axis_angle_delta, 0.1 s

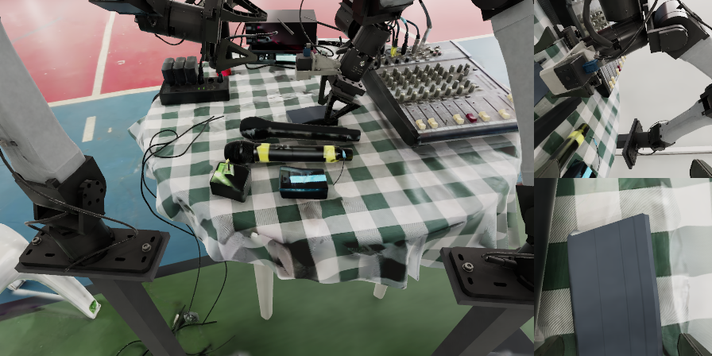R 388 -50 31, -7 45 -89, 99 14 0, 78. L 320 89 211, 10 -96 -26, -34 -28 90, 89. Camera -252 0 412, 72 11 -68, 10 -99 -5

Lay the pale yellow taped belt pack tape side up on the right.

right position: -0.8 0.2 -0.7; rotation: -0.74 0.67 -0.05 1.3; gripper: 7.3
left position: 0.0 0.0 0.0; rotation: 0.04 -0.99 -0.16 0.1; gripper: 9.0
